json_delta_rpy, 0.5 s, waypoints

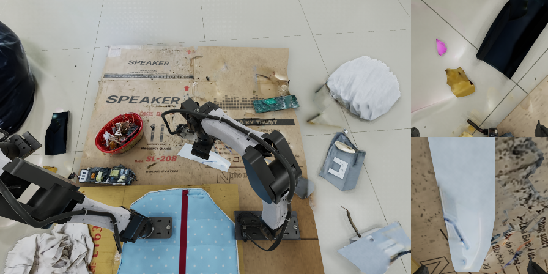R 283 0 82, 0 -2 -100, 94 -35 1, 78. L 226 612 176, 29 29 -91, 71 -70 0, 92. Camera -1 -2 834, 40 1 -92, 0 -100 -1

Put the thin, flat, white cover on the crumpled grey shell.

{"right": {"position": {"x": -1.3, "y": 7.7, "z": 3.0}, "rotation": {"roll": 1.2, "pitch": 0.1, "yaw": 0.1}, "grip": 0.86}, "left": {"position": {"x": -0.1, "y": -0.2, "z": 0.2}, "rotation": {"roll": 0.1, "pitch": 0.0, "yaw": 0.0}}}
